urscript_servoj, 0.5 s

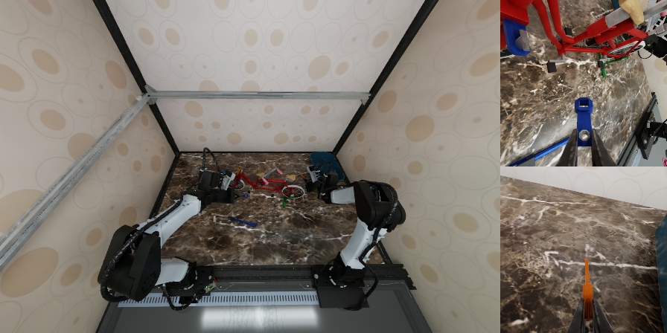R joints -4 113 47 33 -21 -16, 475 -283 48, 81 29 -52, 36 -93 4, 9. L joints -18 81 48 -17 36 -18, 304 106 147, 31 -72 -62, -34 -70 63, 14. Camera -55 63 793, 65 -1 -76, -1 -100 1
servoj([-0.0766, 1.9730, 0.8231, 0.5684, -0.3616, -0.2869]) # right
rq_move(231) # right
servoj([-0.3077, 1.4101, 0.8314, -0.3025, 0.6316, -0.3084]) # left
rq_move(218) # left

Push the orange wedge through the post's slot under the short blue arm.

rq_move(255) # right
servoj([-0.3186, 1.3088, 0.6077, 0.1176, 0.5641, -0.0210]) # left
rq_move(255) # left
